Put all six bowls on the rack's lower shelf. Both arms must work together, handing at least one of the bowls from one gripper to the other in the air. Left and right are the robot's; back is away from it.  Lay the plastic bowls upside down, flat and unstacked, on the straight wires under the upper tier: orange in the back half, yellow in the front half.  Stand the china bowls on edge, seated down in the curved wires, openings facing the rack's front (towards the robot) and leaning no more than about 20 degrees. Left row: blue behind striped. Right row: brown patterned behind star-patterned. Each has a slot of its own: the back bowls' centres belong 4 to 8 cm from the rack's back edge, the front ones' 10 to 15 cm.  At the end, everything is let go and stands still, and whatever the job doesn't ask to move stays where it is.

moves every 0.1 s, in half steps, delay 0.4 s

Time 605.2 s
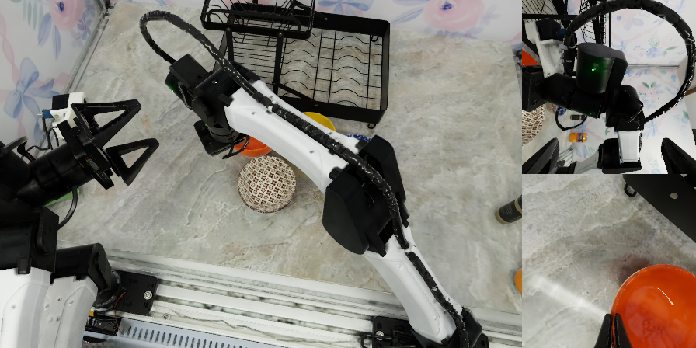C565 R490666344497595531589488544004 L461612319580502560502400501093

R482430503511502518498
R484430503511502516498
R486432502511500514498
R490440502510500512498
R490456502508500509498
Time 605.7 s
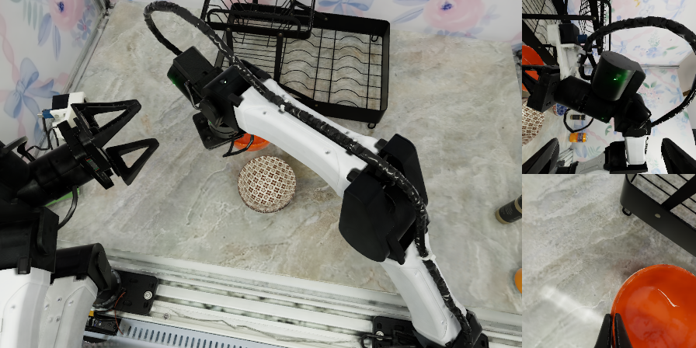C565 R488660346489592538591493542004 L461612319580502560502400501093

R492480503503500506497
R496500503
R500510502
R500512500
R502512502
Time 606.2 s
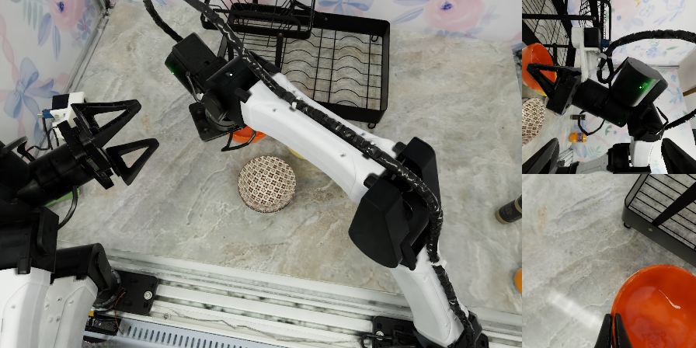C565 R486651347483589543591498541004 L461612319580502560502400501093

R502512502
R502512500
R502512500
R502512502
R502512502
R502510502
R502510500
R502510500
R502508500
R502504500
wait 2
